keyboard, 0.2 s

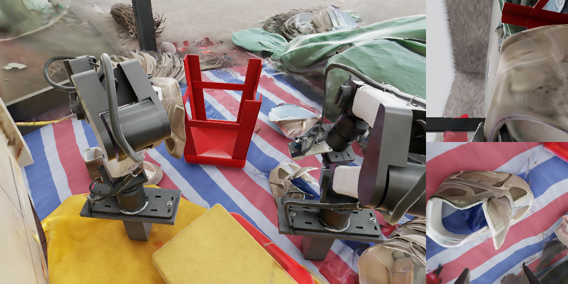R 279 535 545, -11 95 31, -19 -32 93, 46. L -170 392 701, 65 10 75, 3 99 -16, 11. Camera 734, 0 66 75, 100 0 0

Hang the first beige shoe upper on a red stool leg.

R> x1 L> d7 f7 w4 x11
